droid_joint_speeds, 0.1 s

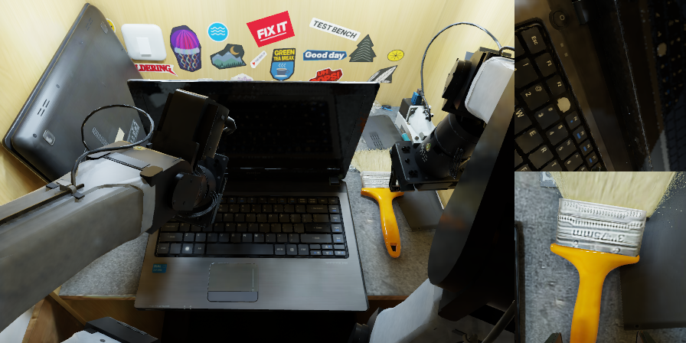R joints -25 86 60 -52 -8 -29, 278 -256 84, 23 5 -97, 8 -100 -3, 45. L joints -22 62 34 -26 -9 -92, 270 67 89, 59 -8 -80, 76 -28 59, 0. Camera -80 -2 550, 64 -1 -77, -1 -100 1

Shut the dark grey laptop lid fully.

[0.00, -0.01, -0.02, 0.03, 0.00, 0.00, 0.50, -0.16, -0.25, 0.41, -0.59, -0.12, 0.39, 1.00]
